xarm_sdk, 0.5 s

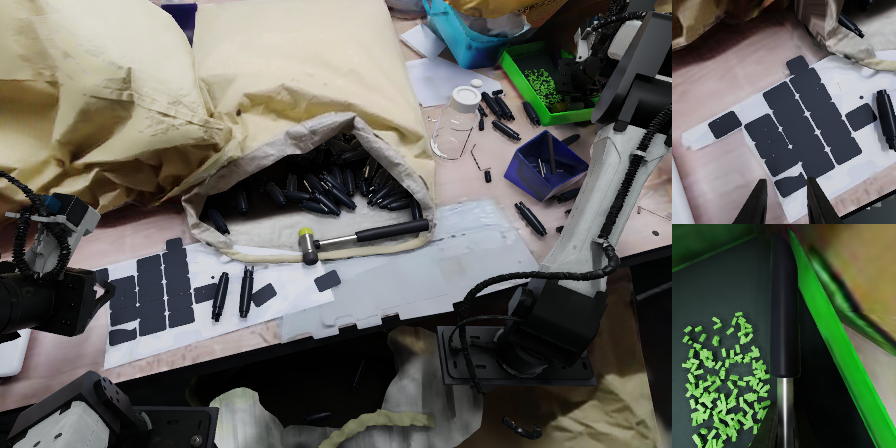R 510 -634 17, 56 -25 -79, -36 -93 4, 11. L 171 278 97, 47 -19 -86, -38 -92 0, 28. Camera -83 16 553, 53 -12 -84, -20 -98 1
right.set_servo_cartesian([510.2, -633.8, 16.7, 176.8, -37.5, -19.3])
right.set_gripper_position(96)
left.set_servo_cartesian([170.9, 277.7, 97.4, -179.7, -30.2, -22.6])
left.set_gripper_position(253)

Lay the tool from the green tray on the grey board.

right.set_servo_cartesian([509.3, -633.5, 76.5, 176.0, -38.9, -18.9])
right.set_gripper_position(0)
left.set_servo_cartesian([170.6, 277.7, 97.1, -179.7, -30.2, -22.6])
left.set_gripper_position(260)
